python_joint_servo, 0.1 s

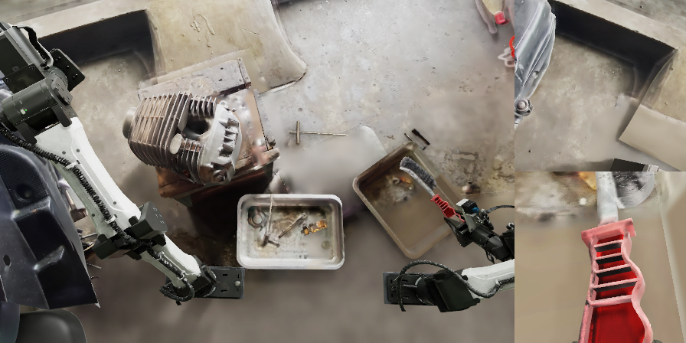R joints -65 142 49 -5 -44 -102, 211 -461 -284, 59 39 -70, 56 -83 1, 35. L joints 32 116 144 -73 -2 -10, 416 558 233, 59 41 -70, 65 -75 11, 38. Camera 75 132 880, 22 3 -97, 3 -100 -2
right.servo_j([-1.129, 2.481, 0.847, -0.081, -0.775, -1.786])
right.gripper.move(0.035)
left.servo_j([0.557, 2.022, 2.514, -1.268, -0.042, -0.183])
left.gripper.move(0.038)

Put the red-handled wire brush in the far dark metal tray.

right.servo_j([-1.130, 2.484, 0.842, -0.096, -0.839, -1.790])
right.gripper.move(0.000)
left.gripper.move(0.037)
